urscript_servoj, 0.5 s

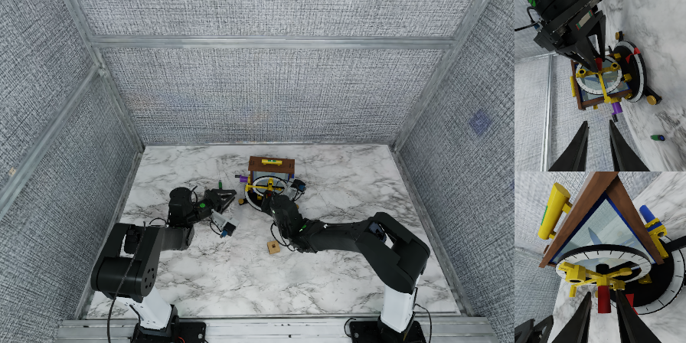R joints 47 109 56 28 29 61, 401 11 116, 89 26 -36, -8 -71 -70, 32. L joints -6 96 33 49 45 109, 382 140 145, 60 -78 -17, 2 23 -97, 29. Camera -119 60 885, 63 0 -78, -1 -100 0
servoj([0.8231, 1.9069, 0.9855, 0.4945, 0.4977, 1.0698]) # right
rq_move(170) # right
servoj([-0.1103, 1.6820, 0.5732, 0.8606, 0.7862, 1.9070]) # left
rq_move(178) # left

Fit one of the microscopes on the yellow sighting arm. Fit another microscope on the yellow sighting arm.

servoj([0.8352, 1.7407, 0.8673, 0.4357, 0.4999, 1.0606]) # right
rq_move(165) # right
servoj([-0.1645, 1.6358, 0.6908, 0.5866, 0.5087, 1.3610]) # left
rq_move(153) # left
